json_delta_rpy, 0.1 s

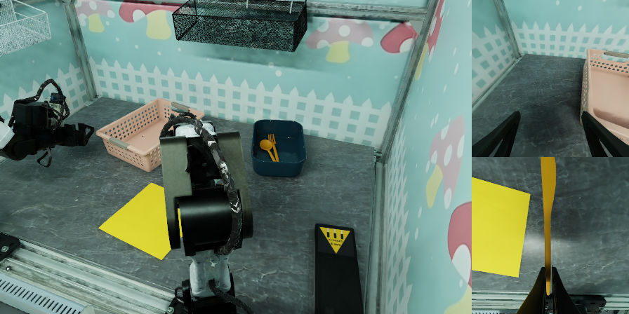R 196 -201 77, 14 1 -99, 10 -99 0, 7. L 388 318 95, 93 12 -34, 14 -99 2, 91. Camera -298 -460 656, 76 28 -59, 35 -94 0

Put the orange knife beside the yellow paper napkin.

{"right": {"position": {"x": -8.3, "y": 3.0, "z": -11.3}, "rotation": {"roll": 0.0, "pitch": -0.1, "yaw": -0.2}, "grip": 0.00}}
